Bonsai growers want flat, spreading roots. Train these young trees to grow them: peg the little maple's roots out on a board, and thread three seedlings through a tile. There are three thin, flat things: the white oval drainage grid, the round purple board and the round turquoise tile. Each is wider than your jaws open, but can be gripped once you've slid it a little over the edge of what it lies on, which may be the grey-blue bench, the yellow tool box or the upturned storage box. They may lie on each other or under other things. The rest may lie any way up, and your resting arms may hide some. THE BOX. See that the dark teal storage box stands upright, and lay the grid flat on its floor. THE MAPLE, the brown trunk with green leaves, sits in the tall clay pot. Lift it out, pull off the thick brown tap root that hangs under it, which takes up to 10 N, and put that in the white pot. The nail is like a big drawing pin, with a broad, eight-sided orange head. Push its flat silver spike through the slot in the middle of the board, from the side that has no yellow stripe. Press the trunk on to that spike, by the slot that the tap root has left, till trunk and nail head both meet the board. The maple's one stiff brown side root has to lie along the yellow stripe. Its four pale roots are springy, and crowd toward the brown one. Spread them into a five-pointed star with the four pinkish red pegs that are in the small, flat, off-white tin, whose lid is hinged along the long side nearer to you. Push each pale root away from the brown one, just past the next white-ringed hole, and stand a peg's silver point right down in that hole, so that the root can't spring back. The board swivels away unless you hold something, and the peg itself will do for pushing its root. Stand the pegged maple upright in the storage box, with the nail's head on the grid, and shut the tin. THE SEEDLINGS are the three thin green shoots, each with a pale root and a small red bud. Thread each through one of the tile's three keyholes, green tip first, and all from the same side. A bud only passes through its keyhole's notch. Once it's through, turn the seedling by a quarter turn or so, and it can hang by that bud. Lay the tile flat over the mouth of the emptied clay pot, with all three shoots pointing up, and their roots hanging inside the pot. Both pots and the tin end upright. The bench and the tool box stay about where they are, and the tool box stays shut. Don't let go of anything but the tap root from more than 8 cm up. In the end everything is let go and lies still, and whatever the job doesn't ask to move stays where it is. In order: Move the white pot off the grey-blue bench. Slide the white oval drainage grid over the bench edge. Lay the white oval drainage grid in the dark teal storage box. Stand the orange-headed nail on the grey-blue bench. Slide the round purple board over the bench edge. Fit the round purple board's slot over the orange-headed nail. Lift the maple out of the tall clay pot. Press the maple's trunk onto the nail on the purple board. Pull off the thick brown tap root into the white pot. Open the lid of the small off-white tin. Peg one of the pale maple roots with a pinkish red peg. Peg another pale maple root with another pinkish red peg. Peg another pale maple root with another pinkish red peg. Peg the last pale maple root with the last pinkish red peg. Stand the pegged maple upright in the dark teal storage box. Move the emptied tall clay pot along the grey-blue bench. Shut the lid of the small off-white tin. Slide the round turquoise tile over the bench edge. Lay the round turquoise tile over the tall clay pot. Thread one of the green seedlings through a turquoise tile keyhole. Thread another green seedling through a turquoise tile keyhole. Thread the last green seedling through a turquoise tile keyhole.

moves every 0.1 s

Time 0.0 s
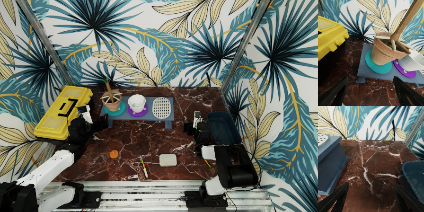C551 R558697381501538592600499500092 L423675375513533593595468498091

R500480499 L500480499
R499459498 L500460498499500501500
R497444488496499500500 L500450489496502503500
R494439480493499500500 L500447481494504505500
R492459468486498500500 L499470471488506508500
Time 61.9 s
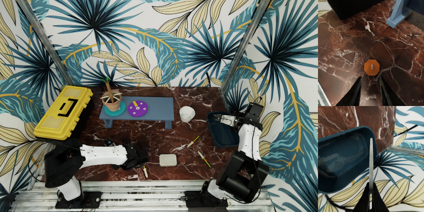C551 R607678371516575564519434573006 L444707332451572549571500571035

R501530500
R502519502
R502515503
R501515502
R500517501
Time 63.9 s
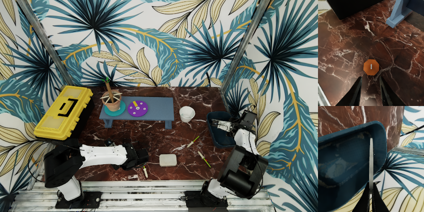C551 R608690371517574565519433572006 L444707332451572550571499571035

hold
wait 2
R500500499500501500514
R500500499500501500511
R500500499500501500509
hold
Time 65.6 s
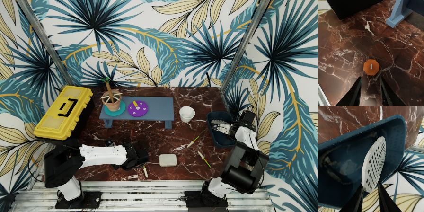C551 R607698365514586549524448582031 L444707332451572550571499571035

R495519489485498504506
R495519490485498504500
R496519491485498504506
R496520492485498504500
R496521492485497504505
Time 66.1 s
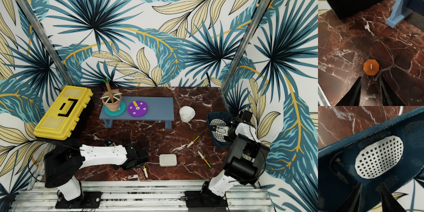C551 R607706363510593535526463589040 L444707332451572550571499571035

R496523491484497504500
R496525491484498504505
R496525491483498504500
R495517492487498504500
R495509493491498503500
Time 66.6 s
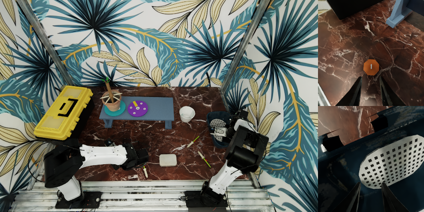C551 R607714362507597522527477594044 L444707332451572550571499571035

R496494493494498502500
R496482495495498502500
R496473496496498502500
R496469496496498502500
R494467494496498502500
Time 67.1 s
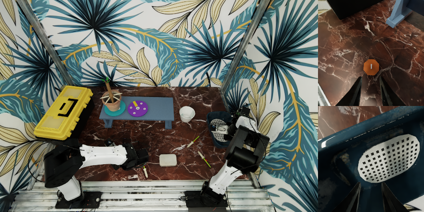C551 R607709363507598521527478594044 L444707332451572550571499571035

R494465493496498502500
R493465492496498502500
R493465491496498502500
R492475490496498502500
R492484490496498502500
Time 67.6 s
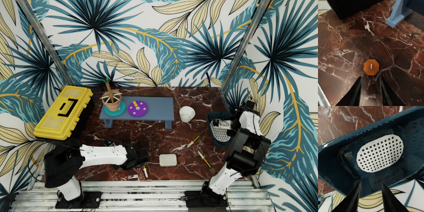C551 R608698364507597521527478594044 L444707332451572550571499571035

R492492490496498502500
R493494492496498502500
R494493493497498502500
R495493494497498501500
R496494496
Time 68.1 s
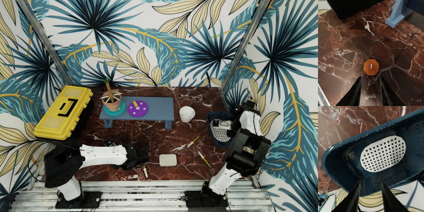C551 R607697362506598518527481594044 L444707332451572550571499571035

R497495497
R498497498
R499498499
hold
hold
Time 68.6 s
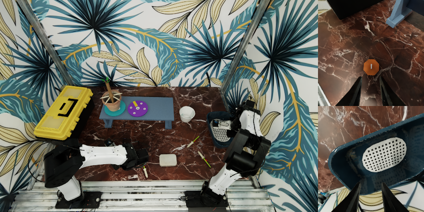C551 R606696361505598517526482595044 L444707332451572550570499571035

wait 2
L495506505501502500500
L491513509501505500500
L490516512502505500500
L493514517503504500500
L498512520504503499500
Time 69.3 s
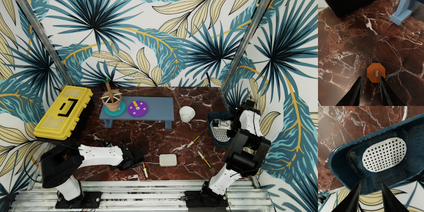C551 R606696361505598517526482595044 L439712333452573549572500569035

L498511520504503499500
L499507516503503500500
L501504512503503501500
L503500509503503501465
L502500507503502502465
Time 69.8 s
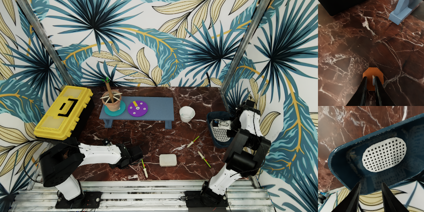C551 R606696361505598517526482595044 L439715336455573550573498568009

L501499506503501502486
L500499505503501502500
L500500505502501502500
L500500504
L499493502
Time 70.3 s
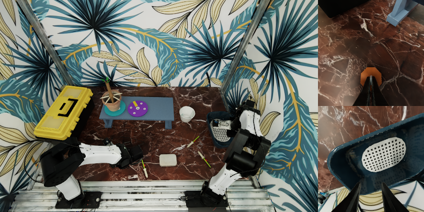C551 R606696361506598517525482595044 L439714337454572552574498567002

L499485501
L499478501
L500471501
L500475501
L498483500
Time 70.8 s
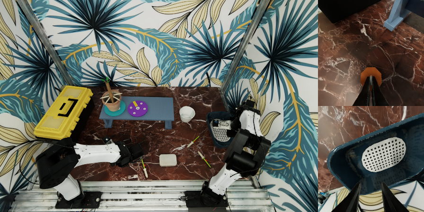C551 R606696361506598517525482595044 L440709338454571553574497567002

L497490498
L498493498
L499493499
L499493499
L500493500
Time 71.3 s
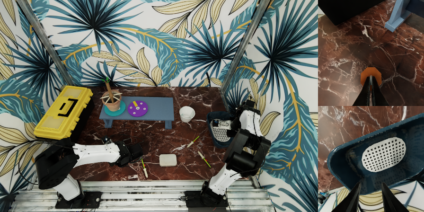C551 R606696361506598517525482595044 L439708338453571552574499567002

L501495500
L501497500
hold
hold
hold
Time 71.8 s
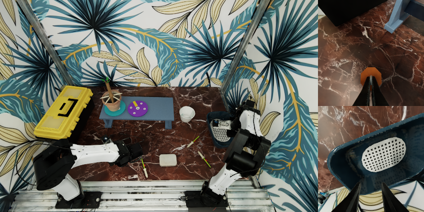C551 R606696361506598517525482595044 L439707338454571553574499567002

hold
L512482510500505500498
L522463519500511500498
L534451529499517500498
L537449532499521502498
L538456533497523505498
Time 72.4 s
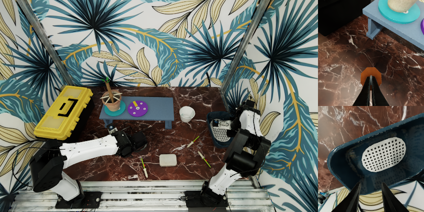C551 R606696361506598517525482595044 L450691348465572560582493556002

L540462533497525506498
L539472531496524506498
L538484528495523506498
L539492527495522506498
L531499520496517504498
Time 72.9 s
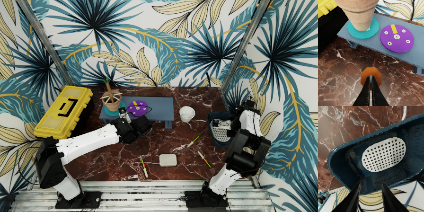C551 R606696361506598517525482595044 L462677359477572566594499534002

L535498522498517501498
L538497525498517500498
L545494531499519499498
L538497525499515498498
L539501525499516498498
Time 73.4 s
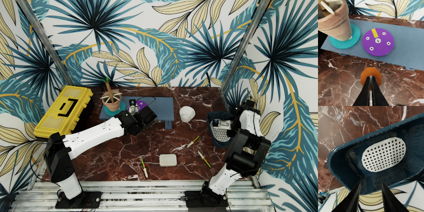C551 R606696361506598517525482595044 L472674367487573567598502517002

L542503527499518498498
L548502533500519497498
L551505535500520496498
L549507532500520496498
L546508528501519496498
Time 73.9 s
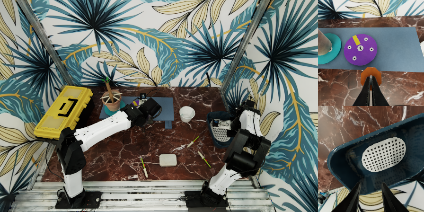C551 R606696361506598517525482595044 L483674377499575566600503498002

L540507524501516496498
L537507521502514496498
L533507519502511495498
L530508517502510495498
L527508516502508495498
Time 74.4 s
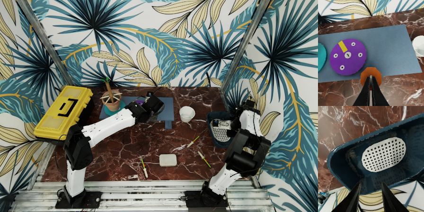C551 R606696361506598517525482595044 L490677381506576564599504486002

L526507516502507494498
L525506515503507494498
L525505515503507494498
L525505515503507494498
L524505514503505494498
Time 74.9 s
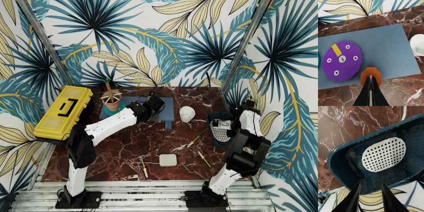C551 R606696361506598517525482595044 L493679383509577564598504481002

L521504512503504494498
L519503511503504494498
L518501510503503494498
L518501510503503494498
L518502510503503494498
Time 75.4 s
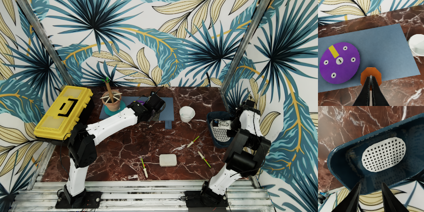C551 R606696361506598517525482595044 L494679384511577563598503480003

L516501509503502495498
L513499507502502495498
L508496505502501496498
L505495504502500497498
L502496502
